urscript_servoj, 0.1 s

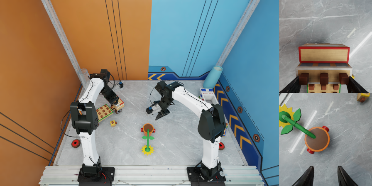R joints 31 115 102 -74 -29 -90, 296 -33 140, -21 43 -88, 86 51 5, 41. L joints -4 119 110 -72 11 47, 434 247 136, 15 -20 -97, -78 -63 1, 77. Camera -135 58 871, 65 1 -76, 0 -100 -1
servoj([0.5382, 2.0048, 1.7772, -1.2959, -0.5053, -1.5649]) # right
rq_move(144) # right
servoj([-0.0665, 2.0729, 1.9260, -1.2637, 0.1898, 0.8159]) # left
rq_move(46) # left

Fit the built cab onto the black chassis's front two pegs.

rq_move(12) # left
